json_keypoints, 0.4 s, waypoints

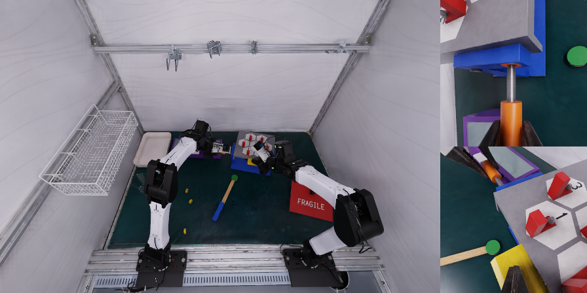R 389 -109 177, 55 60 -58, 74 -67 0, 0. L 476 58 151, 28 -62 -74, -85 19 -49, 18. Camera -133 64 887, 66 -1 -75, -2 -100 0
{"right": {"points": [323.0, -181.4, 246.9, 381.0, -101.9, 177.4, 396.2, -115.6, 177.4]}, "left": {"points": [441.5, 132.2, 239.5, 459.6, 62.0, 142.1, 491.7, 54.9, 160.5]}}

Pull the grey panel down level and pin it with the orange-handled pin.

{"right": {"points": [323.0, -181.4, 246.9, 381.1, -102.0, 177.4, 396.1, -115.5, 177.4]}, "left": {"points": [441.3, 122.0, 239.2, 464.1, 49.9, 145.2, 484.3, 45.1, 156.8]}}
